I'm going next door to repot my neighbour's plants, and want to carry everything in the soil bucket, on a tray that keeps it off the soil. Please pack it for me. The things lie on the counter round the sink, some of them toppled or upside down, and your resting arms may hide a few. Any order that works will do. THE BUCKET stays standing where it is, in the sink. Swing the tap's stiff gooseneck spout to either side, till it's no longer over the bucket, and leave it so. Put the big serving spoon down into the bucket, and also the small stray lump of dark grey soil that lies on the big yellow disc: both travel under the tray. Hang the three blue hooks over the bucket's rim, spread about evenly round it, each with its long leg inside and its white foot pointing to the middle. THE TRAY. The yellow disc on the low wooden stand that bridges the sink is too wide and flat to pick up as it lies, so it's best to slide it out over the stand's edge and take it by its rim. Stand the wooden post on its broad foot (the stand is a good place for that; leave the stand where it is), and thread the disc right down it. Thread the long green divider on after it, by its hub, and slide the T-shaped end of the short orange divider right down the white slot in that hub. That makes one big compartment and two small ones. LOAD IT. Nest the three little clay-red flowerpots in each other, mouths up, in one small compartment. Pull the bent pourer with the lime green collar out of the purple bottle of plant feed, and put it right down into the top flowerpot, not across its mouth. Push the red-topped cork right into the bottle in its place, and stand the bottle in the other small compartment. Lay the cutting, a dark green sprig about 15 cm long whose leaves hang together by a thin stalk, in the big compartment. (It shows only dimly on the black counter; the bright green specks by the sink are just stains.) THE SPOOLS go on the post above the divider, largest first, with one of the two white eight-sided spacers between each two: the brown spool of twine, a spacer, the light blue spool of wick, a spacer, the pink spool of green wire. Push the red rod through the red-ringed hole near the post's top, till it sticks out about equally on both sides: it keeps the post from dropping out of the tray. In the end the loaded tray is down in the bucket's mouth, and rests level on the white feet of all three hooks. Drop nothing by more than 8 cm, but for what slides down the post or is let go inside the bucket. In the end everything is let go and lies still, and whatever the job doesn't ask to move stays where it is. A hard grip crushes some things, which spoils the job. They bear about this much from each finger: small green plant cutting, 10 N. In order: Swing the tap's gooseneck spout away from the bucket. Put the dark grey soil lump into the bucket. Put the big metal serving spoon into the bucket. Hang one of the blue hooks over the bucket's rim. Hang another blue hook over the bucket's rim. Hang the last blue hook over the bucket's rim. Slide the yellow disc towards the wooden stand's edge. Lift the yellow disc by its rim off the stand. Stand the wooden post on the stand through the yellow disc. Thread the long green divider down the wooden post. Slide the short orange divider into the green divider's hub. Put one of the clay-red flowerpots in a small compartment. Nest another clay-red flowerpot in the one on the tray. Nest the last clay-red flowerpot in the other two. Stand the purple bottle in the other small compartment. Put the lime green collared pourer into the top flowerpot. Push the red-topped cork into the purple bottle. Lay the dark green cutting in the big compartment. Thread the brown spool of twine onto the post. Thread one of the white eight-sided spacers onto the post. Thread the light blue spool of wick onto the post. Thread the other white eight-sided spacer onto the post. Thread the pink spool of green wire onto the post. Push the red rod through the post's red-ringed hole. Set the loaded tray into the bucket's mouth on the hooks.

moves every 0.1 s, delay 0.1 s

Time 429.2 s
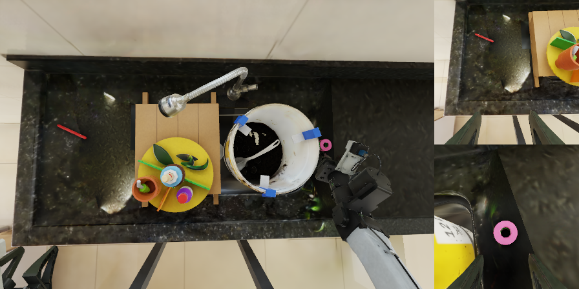C584 R601660257519571567597499474057 L420608208500583556600499500060

R500507509
R500507509
R501507508
R501506508
R501506508
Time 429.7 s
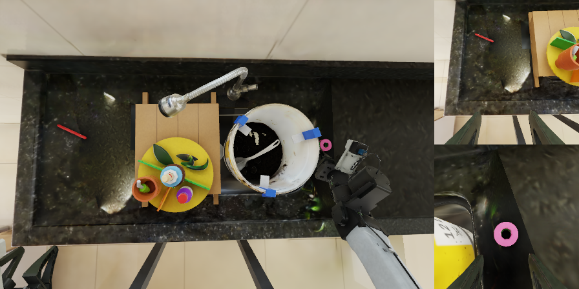C584 R601661258519571568596499474057 L420608208500583556600499500060

R500505505
R499504502
R500502501
R500500501
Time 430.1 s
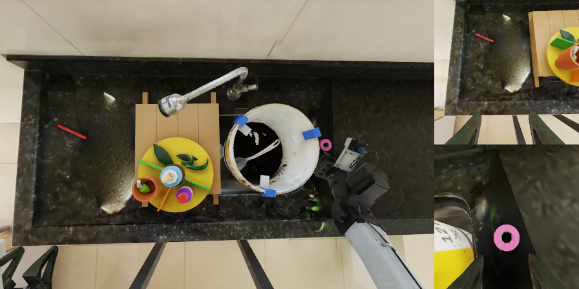C584 R601662259519571567596500473057 L420608208500583556600499500060

hold
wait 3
R501506506
R503511510
R503512510
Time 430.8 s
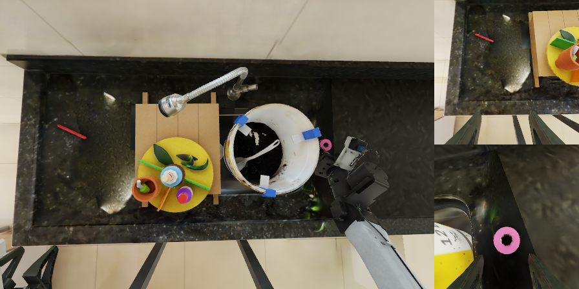C584 R601663261519571568596500473057 L420608208500583556600499500060

R502511508
R502507508
R502506508
R502506507
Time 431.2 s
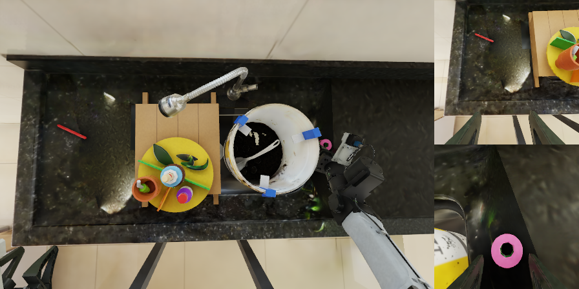C584 R602667264519571567596500473057 L420608208500583556600499500060

R502506506
R502506505
R502506506
R502505504
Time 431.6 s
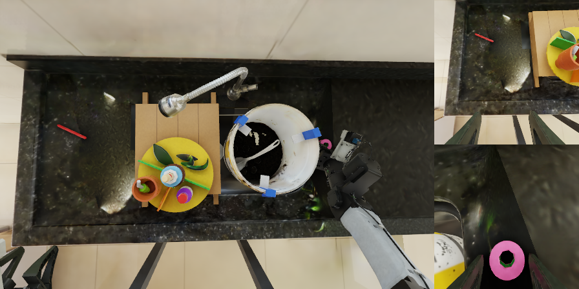C584 R603669266519571567596500473057 L420608208500583556600499500060

R501502502
hold
hold
hold
R501500501501500500460
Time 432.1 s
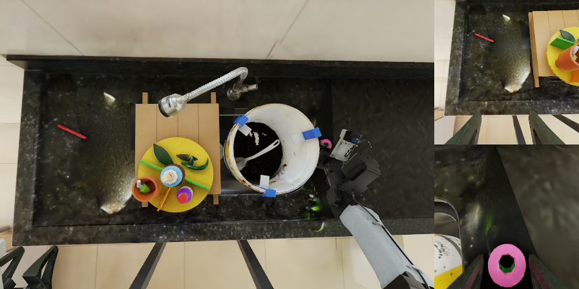C584 R603670266519572567596500473057 L420608208500583556600499500060

R501500501501500500460
R500501500500500500462
R500501499500500500462
R500501499500500500462
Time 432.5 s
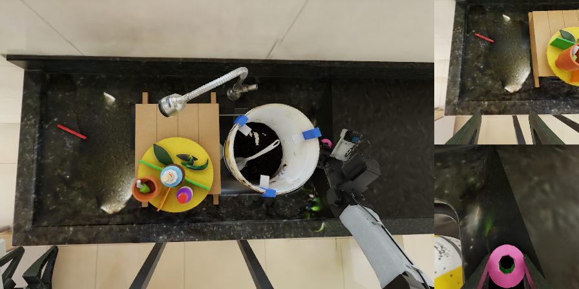C584 R603669266519571568596500473039 L420608208500583556600499500060

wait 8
R500502499
hold
hold
hold
hold
R504479498
R509458497502499499490
R502451486502494500490
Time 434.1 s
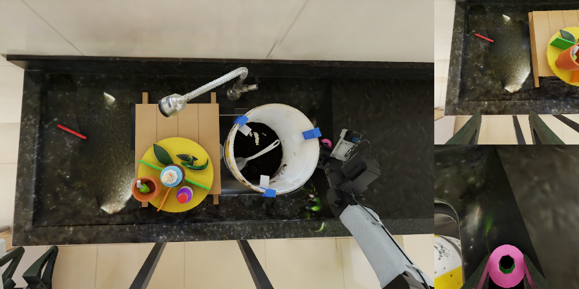C584 R603669265518573566596500473039 L420608208500583556600499500060

R495448480503489499490
R490456476502487500490
R481459472502481500490
R475457466502477500490
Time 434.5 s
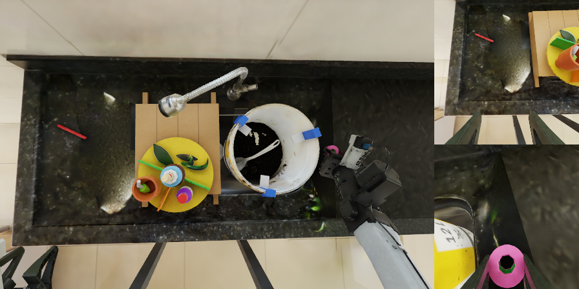C584 R601658258511574567598501482039 L420608208500583556600499500060

R472451463504473499490
R472444465506471498490
R470445465507470499490
R469447464507469499490
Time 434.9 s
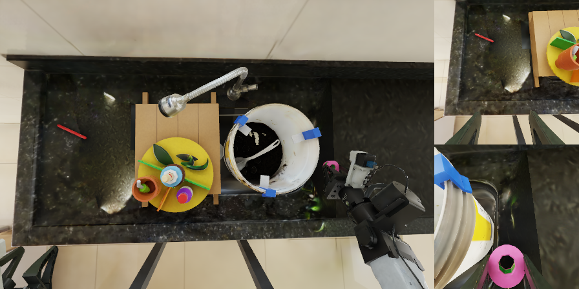C584 R593645245494575566600503505039 L420608208500583556600499500060

R469443469508469498490
R470438473510469497490
R467442483511472496490
R466444492513476496490
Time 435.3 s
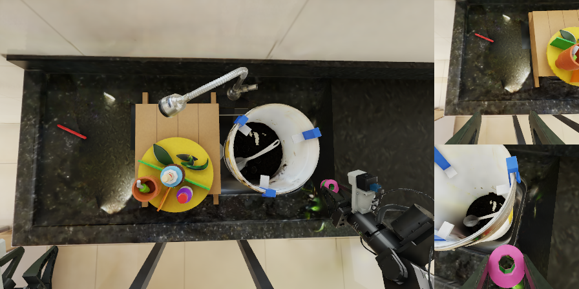C584 R583633233475575561595506531039 L420608208500583556600499500060

R463450494512479497490
R467460496510483498490
R466464497508488498490
R462466495506491499490
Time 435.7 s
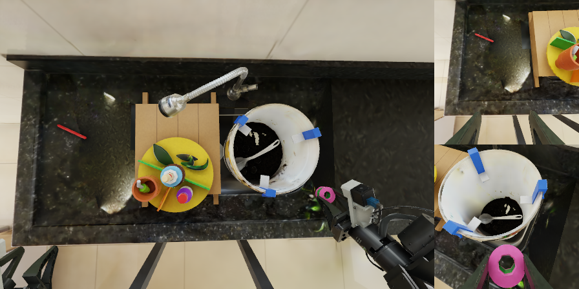C584 R574625231467573559589503546039 L420608208500583556600499500060

R458466493504493499490
R460467497505497499490
R462469502505500500490
R463470505505502500490
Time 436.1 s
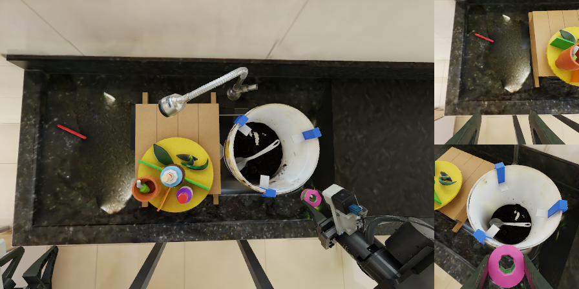C584 R559618231463572559584500554039 L420608208500583556600499500060

R475475504504503501490
R475475504503503501490
R470473504504503501490
R462469506505502501490
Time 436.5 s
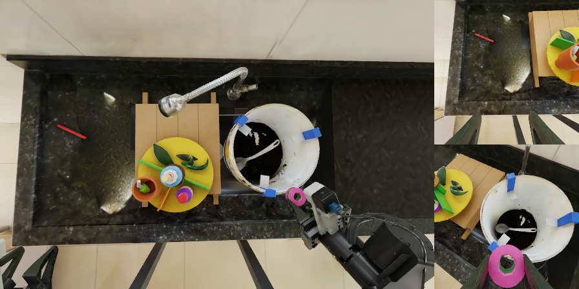C584 R548616232462572558584501554039 L420608208500583556600499500060

R474470505505503501490
R475472506504504501490
R471474506503504500490
R462474506502503500490
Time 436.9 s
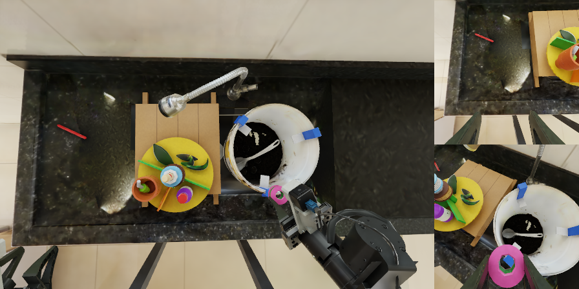C584 R537612233462572558584500554039 L420608208500583556600499500060

R461475506502503501490
R463479505500504501490
R463480505500504500490
R477483504501505500490
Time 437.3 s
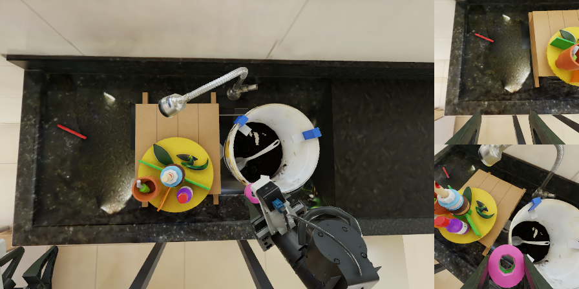C584 R522607235462573557584500555039 L420608208500583556600499500060

R478481505501505501490
R474479506501504501490
R464476507502503501490
R474480505502503501490
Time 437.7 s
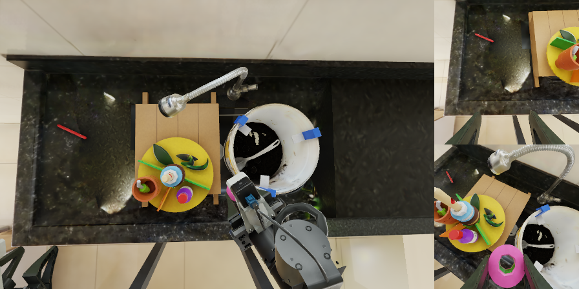C584 R512604237462573557584501554039 L420608208500583556600499500060

R475481505502503501490
R473479505502504501490
R463476505502503501490
R475480504502503501490
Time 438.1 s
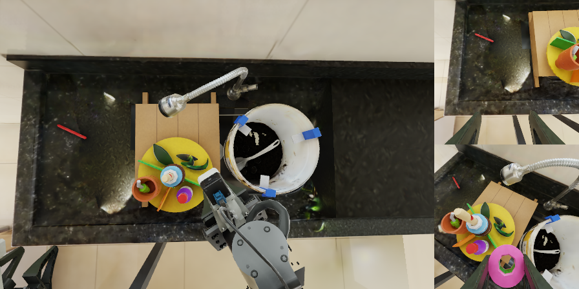C584 R501601238463573557584500554039 L420608208500583556600499500060

R476480505503503501490
R474480505502503501490
R468478505502502501490
R473480504502502501490
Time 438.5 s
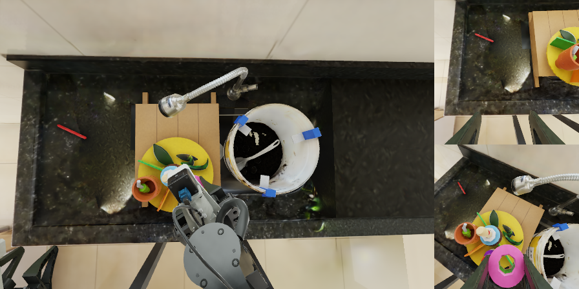C584 R491598240463573557584500554039 L420608208500583556600499500060

R480484504502503501490
R484488504502503501490
R485490504502502501490
R488491503
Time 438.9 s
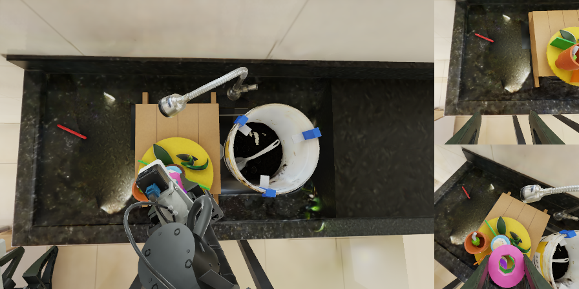C584 R484597241464573558585500553039 L420608208500583556600499500060

R490491502
R492490501
R494492502503501501490
R496495502503501502490
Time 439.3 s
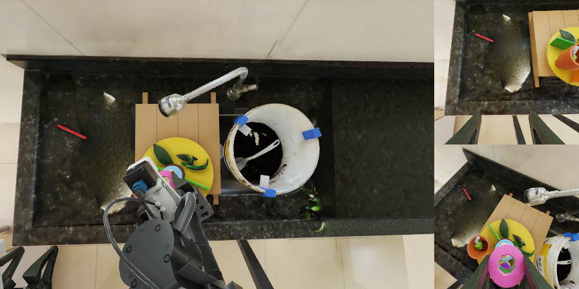C584 R481597242464573558585500553039 L420608208500583556600499500060

R497497503504501502490
hold
R502503497
R501500497
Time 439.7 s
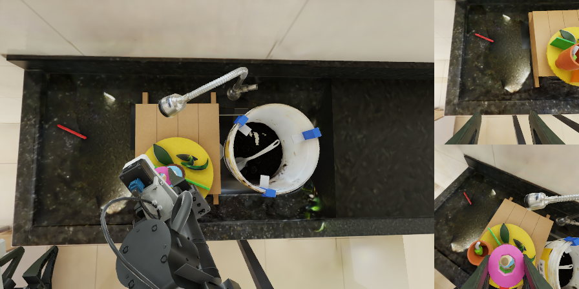C584 R480597243463570561585500552039 L420608208500583556600499500060

R501499497
R501499497
R501499497
R502498497
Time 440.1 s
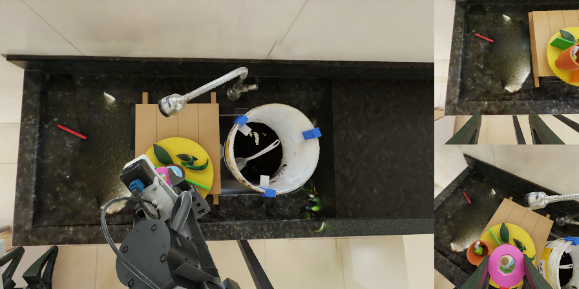C584 R480598243464571560585499552039 L420608208500583556600499500060

R502496498
R501495498
R501494499
R501494499
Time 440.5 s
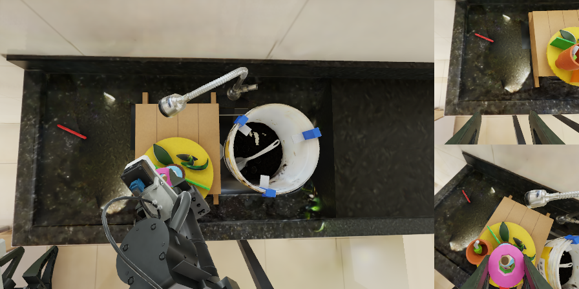C584 R480598243464571560585499552039 L420608208500583556600499500060

R501494499
R501494499
R501496499
hold
hold
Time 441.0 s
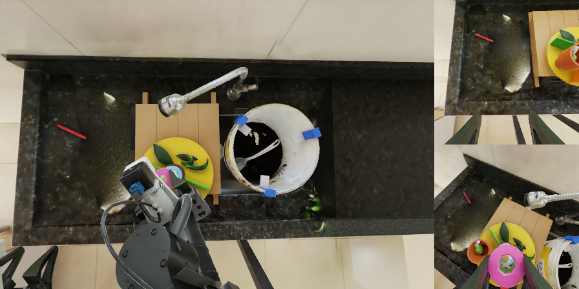C584 R481597242464570561585499552039 L420608208500583556600499500060

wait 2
R499504500
R499507499500500501490
R499509498499501502490
R499509498
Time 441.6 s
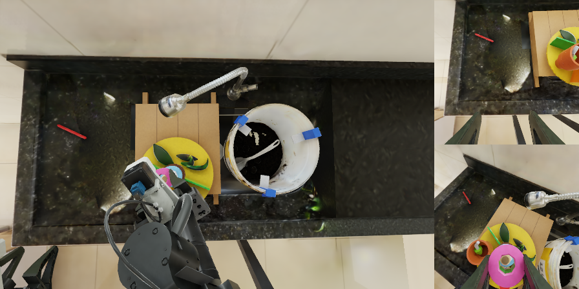C584 R480599243463570561586500552039 L420608208500583556600499500060

R499508498
R499508498
R500508499
R501507500
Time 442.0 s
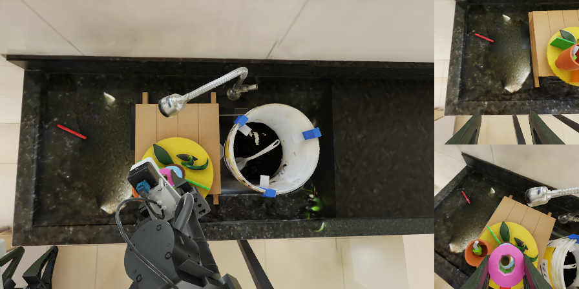C584 R480602242463570561586500551039 L420608208500583556600499500060

R501505501
R502506500
R502509500
R502509500
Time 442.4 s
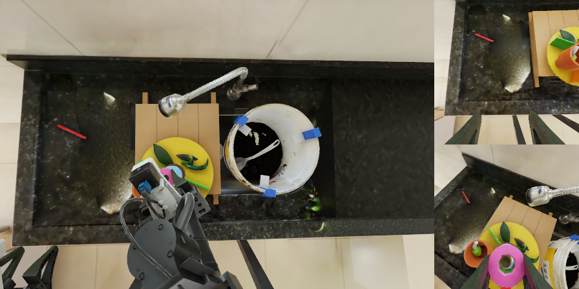C584 R480603242462569562586501551039 L420608208500583556600499500060

R502508501
R502507501
R502505502
R502505502
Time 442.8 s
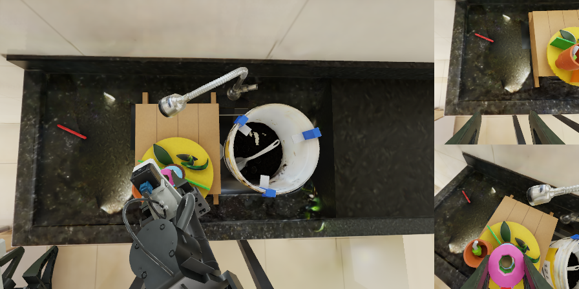C584 R480604242462569561586501552039 L420608208500583556600499500060

R502505502
R501505501
R500505500
R500505500
R500504500
R500504500
R500504500
R500504500
R500504500
R500503500
R500503501
R500503501
R500503501
R500502501
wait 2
R500499500500500500514
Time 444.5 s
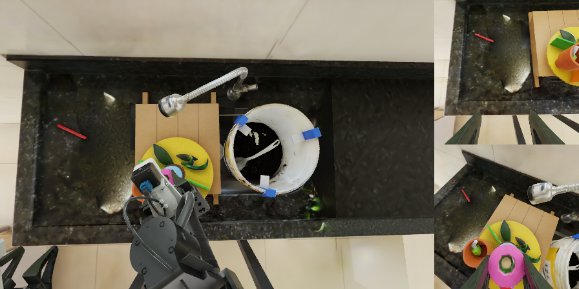C584 R480605242462570561586501552039 L420608208500583556600499500060

R500499500500500500512
R500499500500500501510
hold
hold
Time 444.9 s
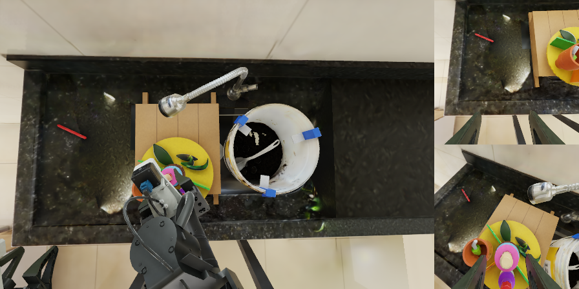C584 R480605242463570561586501551050 L420608208500583556600499500060

hold
hold
hold
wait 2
R500498500
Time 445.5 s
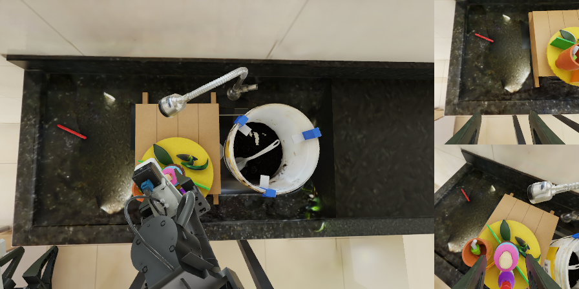C584 R480605242462570561586501552050 L420608208500583556600499500060

R500498500
R500498500
R500498500
R500498500
R500498500
hold
hold
R500498500
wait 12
R502494491500499499500 L498509512501494501465
R503488483499498499500 L497518524502488502465
R505485478 L497528526499485502485
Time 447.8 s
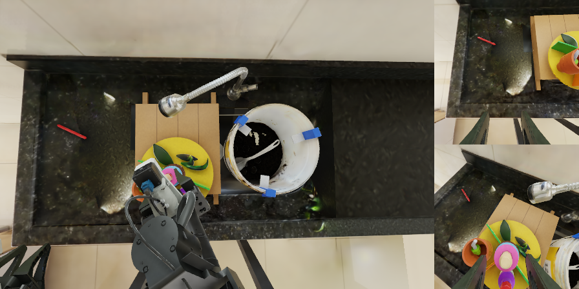C584 R481605241463571560586501552050 L419608212496579561600502504025

R517485480499501499500 L497536522496482500500
R528491482498503499500 L494535522497480500500
R535497485498505499500 L494531520499480500500
R539501488498506499500 L494532518499480500500
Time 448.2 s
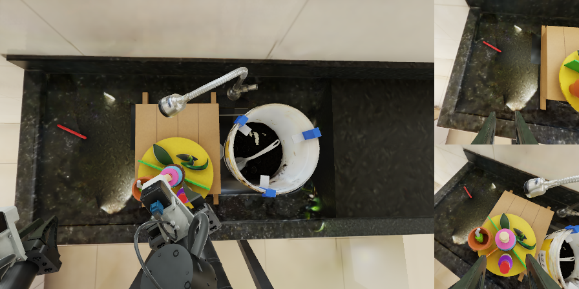C584 R488599235464571561586501550050 L419617222487579560598502519025

R542506489497507498500 L494531518499480500500
R543508488496506497500 L494532519499480500500
R529507491497504498500 L495525511498485500500
R528507491497503498500 L495521513499485501500
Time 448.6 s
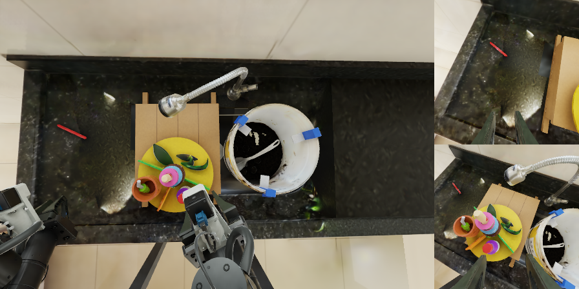C584 R502600232470572562590501543050 L418624229477578558594502535025

R532509489497504498500 L494516521502484502500
R540510487496505497500 L495517529504483502500
R528506490498503498500 L495508522504487502500
R527506490498502498500 L494506523504486502500
